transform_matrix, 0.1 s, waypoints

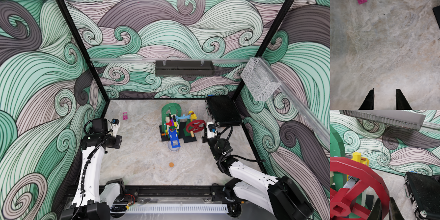R 321 -188 210, 99 17 -1, 17 -97 19, 11. L 233 324 190, 46 -7 -88, -14 -99 0, 30. Camera -126 57 887, 64 0 -76, 0 -100 0
right matrix: -0.022 0.168 0.986 0.321 0.191 -0.967 0.169 -0.188 0.981 0.192 -0.011 0.210; gripper: 0.011
left matrix: 0.874 -0.141 0.465 0.233 -0.124 -0.990 -0.066 0.324 0.469 0.000 -0.883 0.190; gripper: 0.030

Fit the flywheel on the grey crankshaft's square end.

right matrix: -0.036 0.170 0.985 0.323 0.193 -0.966 0.174 -0.188 0.981 0.196 0.002 0.215; gripper: 0.000
left matrix: 0.876 -0.137 0.462 0.233 -0.123 -0.991 -0.060 0.324 0.466 -0.004 -0.885 0.189; gripper: 0.031
